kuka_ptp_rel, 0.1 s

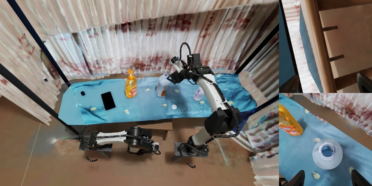R joints 12 91 92 -51 -23 -25, 393 -160 722, 49 50 -71, 71 -70 0, 70. L joints -91 154 45 62 -55 49, 130 -44 313, 81 -41 -42, -37 20 -91, 88. Camera -200 33 1385, 55 1 -83, 5 -100 2

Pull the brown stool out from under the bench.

L: PTP_REL {A1 0.23, A2 0.59, A3 0.43, A4 0.24, A5 0.18, A6 0.50}
L: GRIP(87.5)
